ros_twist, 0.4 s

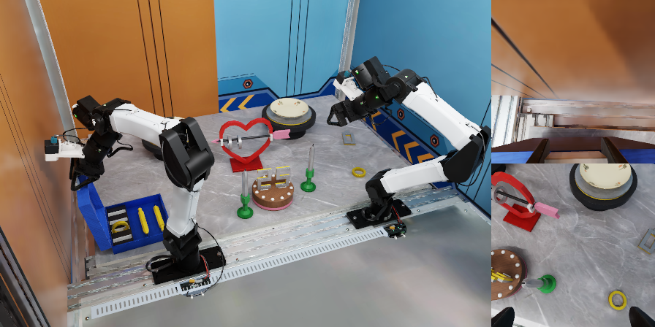R 185 -237 267, 67 19 -72, 26 -97 -1, 94. L 194 552 218, 0 65 -76, 100 3 2, 44. Camera -760 404 920, 75 -26 -60, -33 -94 0

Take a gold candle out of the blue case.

right_twist: {linear: {x: 0.000, y: 0.000, z: 0.000}, angular: {x: 0.00, y: 0.00, z: 0.00}}
right_gripper: {position: 0.094}
left_twist: {linear: {x: -0.001, y: 0.000, z: -0.001}, angular: {x: 0.00, y: 0.00, z: -0.01}}
left_gripper: {position: 0.080}
